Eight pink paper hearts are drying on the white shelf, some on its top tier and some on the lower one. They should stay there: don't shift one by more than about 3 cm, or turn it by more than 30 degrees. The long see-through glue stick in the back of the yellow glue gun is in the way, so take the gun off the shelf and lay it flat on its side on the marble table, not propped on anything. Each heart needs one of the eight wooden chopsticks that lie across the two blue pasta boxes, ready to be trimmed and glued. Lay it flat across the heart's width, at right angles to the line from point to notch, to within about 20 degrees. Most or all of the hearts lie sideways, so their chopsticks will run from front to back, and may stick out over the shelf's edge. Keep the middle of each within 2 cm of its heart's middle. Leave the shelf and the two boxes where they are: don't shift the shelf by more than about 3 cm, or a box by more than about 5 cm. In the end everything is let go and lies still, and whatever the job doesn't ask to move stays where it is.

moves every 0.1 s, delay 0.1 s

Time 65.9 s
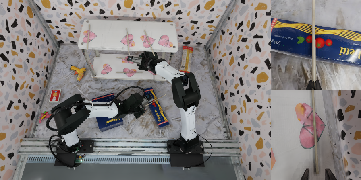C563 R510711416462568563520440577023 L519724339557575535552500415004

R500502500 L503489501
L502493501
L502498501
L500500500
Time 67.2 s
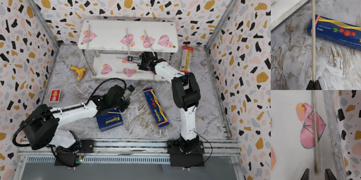C563 R511711416462568563520440577023 L490709348552570549569500427004

R492498495499496508500 L424500540498474502497
R485496489497492515500 L428504544496472502497
R483495482493491520500 L439506547495472502497
R483488479490491523500 L448502553496472502497
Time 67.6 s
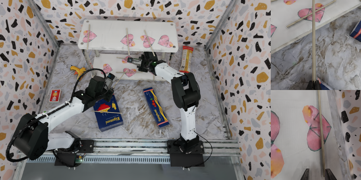C563 R508715412454568557521446581023 L466706364534571562588500452004

R483483471488493523500 L461504553497474501497
R486481465486496522500 L468508549497476501497
R485484455485497517500 L479513540497482500497
R483488448484498513500 L487514535498486500497
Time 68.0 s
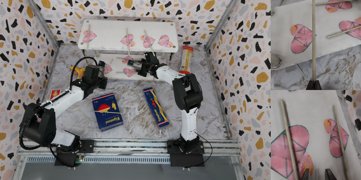C563 R504714401440566546527462589023 L456705381519572567596500473004

R479491441484498508500 L493520523498491500497
R474495434484496505500 L496525515498494500497
R474495432485495501500 L496525509498496501497
R477496432486496499500 L495524507498497501497
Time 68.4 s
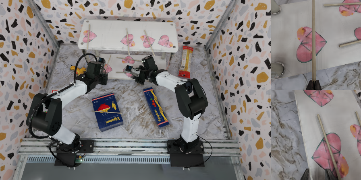C563 R497713382436568535526476594023 L455710386515574566598500478004

R481496434488496498500 L495518505499497501497
R484496435490496497500 L496514503
R487496437491496497500 L496512502
R489496439491495497500 L496513501
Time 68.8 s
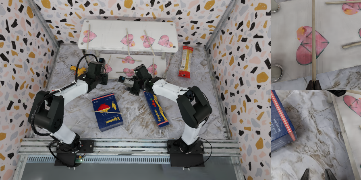C563 R488712361435572523518485597023 L455711387514573566598500479004

R492496442492495498500 L496514500
R494497445492495499500 L496514500498498501497
R497497449492496500500 L496513499498498500497
R498497452492496501500 L497510498
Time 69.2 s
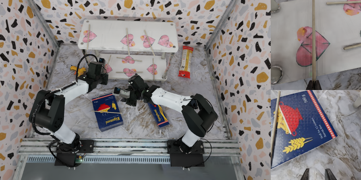C563 R484711342434574513510492599023 L455713387513574566598500480004

R500497460492497502500 L498505498
R500497465493497502500
R500497474494497502500
R499497479495497503500
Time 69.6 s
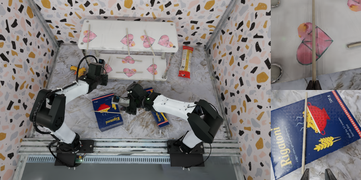C563 R484711330433574507508498600023 L454714387513574566598500481004

R499497487497498502500
R499496492498498502500
R498494495499498502500
R498494497499498502500
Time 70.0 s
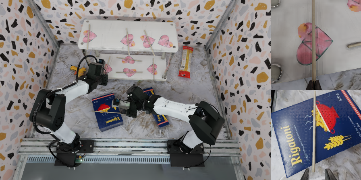C563 R485711328433574505507500600023 L454714387513574566598500481004

R498494497499498502500
R498495497499498502500
R498495497
R499496498
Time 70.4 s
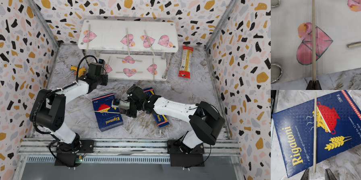C563 R484711327432573504506500600023 L454714387513574566598500481004

R499497499
hold
hold
hold
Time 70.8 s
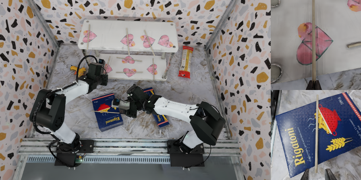C563 R484710327432573503505501600023 L454714387513574566598500481004

hold
R496500502501501502500 L498505501
R491500504502501503500 L496509503501500500497
R489506503502501503500 L496512502
R489513502 L498512501500500500497
R493523501500501500500 L501505501500501500514
R498532500499501497500 L502500503501501500506
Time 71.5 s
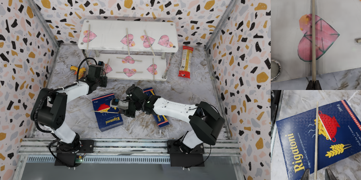C563 R481710327429570504505499600023 L453719386511576564598500482006

R502532499498501496500 L501498501501501500516
R502527498498501496500 L501498498500501500509
R502519499499501497489 L499495492499501500509
R502514500499501498489 L498492486498501501500
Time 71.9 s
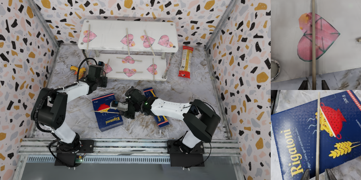C563 R481715327430572503504500600019 L452720386511576564598500482022

R502513500499501498481 L498480482500501500500
R503513500499502498487 L500466483504501499500
R505513498498502496500 L500469489505501499500
R507515497498501495500 L500480494503501499500
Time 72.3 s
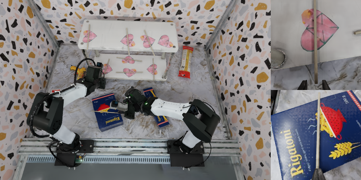C563 R481716327430571503505501600000 L451712382512574566598500482023

R506508497498501495500 L501494495
R507503497498501495500 L501499495
R503492499499501497500 L501498496
R499480503501501500500 L502497497
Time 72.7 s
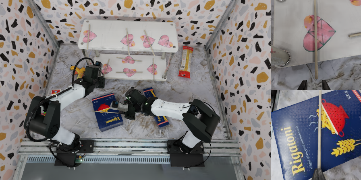C563 R482716326432573502505502600000 L451713381512575565598500482023

R498481503 L502497498
R498484503 L502496498
R500492502 L502495499
R501496501 L502496500
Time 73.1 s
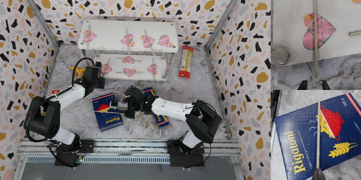C563 R482712326431572502505502600000 L451712380512575565598500482023

R500496502 L501498500
R500495502
R499495502
R499495502
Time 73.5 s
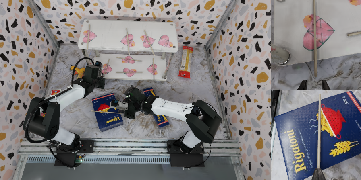C563 R482712326431573502505501600000 L451712380512575565598500482023

R499497502
hold
hold
hold
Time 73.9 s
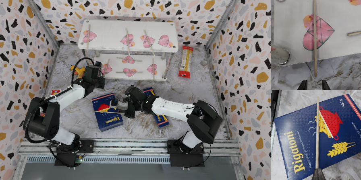C563 R482711327431573503506501600000 L451712380512575565598500482023

hold
R504502500500500500517
R508505500500500500517
R509510500500500500513
R510516499
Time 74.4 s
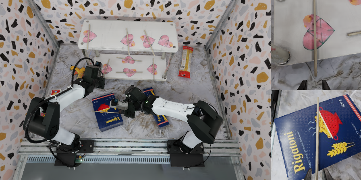C563 R482711327431572503506501600016 L451712380512575565598500482023

R507521498
R505521500
R502519501
R502520501
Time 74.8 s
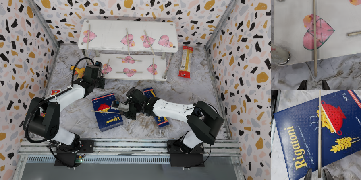C563 R483714326431572504506500600016 L451712380512575565598500482023

R503519501
R504518500
R504516500
R503515500
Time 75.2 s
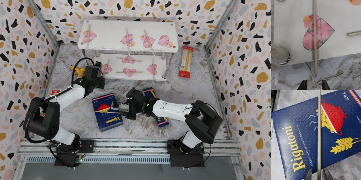C563 R483715326430571504506500600016 L451712380512575565598500482023

R504515500499500498483
R504515500498500498483
R505515500
R505515500
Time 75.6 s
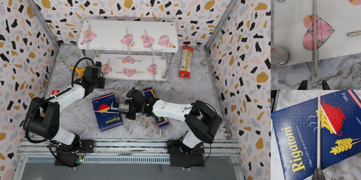C563 R483716326430571504506500600000 L451712380512575565598500482023

R505513499
R505511499
R505508499499500497500
R505506498499500497500
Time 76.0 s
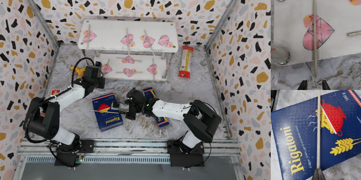C563 R482716326429570504505500600000 L451712380512575565598500482023

R506501498499500496500
R506495498499500496500
R505488498499500496500
R506481498499500496500
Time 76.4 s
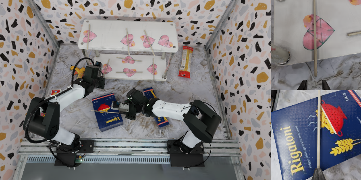C563 R483716326430571503505500600000 L451712380512575565598500482023

R505481499
R503482500
R500482502
R497481504503501503500
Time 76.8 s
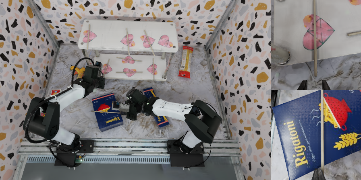C563 R485717325434575500505504600000 L451712380512575565598500482023

R496479505503501504500
R495478505504501504500
R495480505503501504500
R496487504502500503500
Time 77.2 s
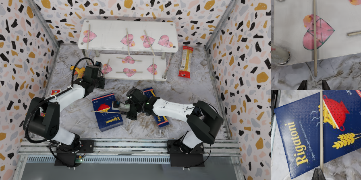C563 R484713326432573503505501600000 L451712380512575565598500482023

R499496501
R501502499
R501502499
R500502499
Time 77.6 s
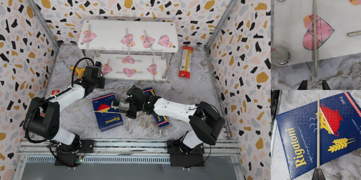C563 R484711326431573503505501600000 L451712380512575565598500482023

R500502499
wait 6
R501504501500500500517
R501506502500499500517
R501512502500499500513
R501517501
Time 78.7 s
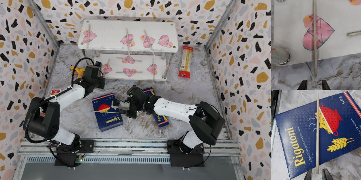C563 R484711327431572504505500600016 L451712380512575565598500482023

R501521499
R500521499
R499516500
R499513500
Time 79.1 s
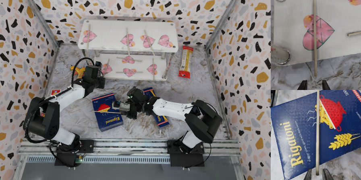C563 R484717327432573503505501600016 L451712380512575565598500482023

R499508500
R499506500
R500506500
R500506500
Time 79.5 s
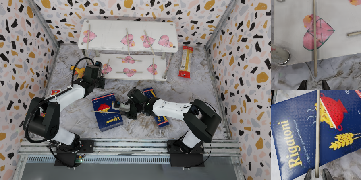C563 R484718327431572503505500600016 L451712380512575565598500482023

R500506499
R500506499
R500506499
R500506499
R501505499
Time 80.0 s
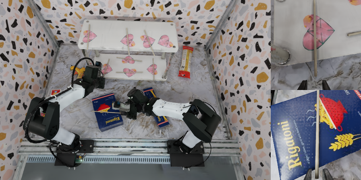C563 R484718327430572503504500600016 L451712380512575565598500482023

R501505499
R502505499
R502504500
R503504500
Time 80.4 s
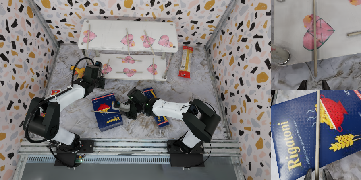C563 R484718327430571503504500600016 L451712380512575565598500482023

R503504500
R502504500
R502504500
R503504500
R503505500499501498493
R504506500499501498493
R504506499
R504505500
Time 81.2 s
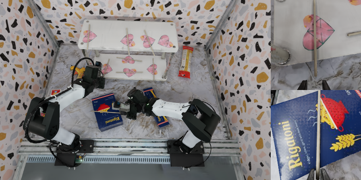C563 R484718327430571502504501600010 L451712380512575565598500482023

R504504500
R504504500
R504504499
R504504499
R504504499
R504504499
R504504499
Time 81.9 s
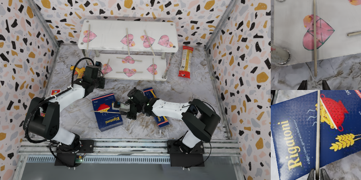C563 R484718327430571502504500600010 L451712380512575565598500482023

R503503498
R503503498
R503503498
R502502498
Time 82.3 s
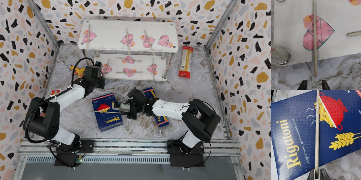C563 R485719327431572503505500600010 L451712380512575565598500482023

R500500498
R493489502502499504500
R490484505503499506500
R490484505503499506500
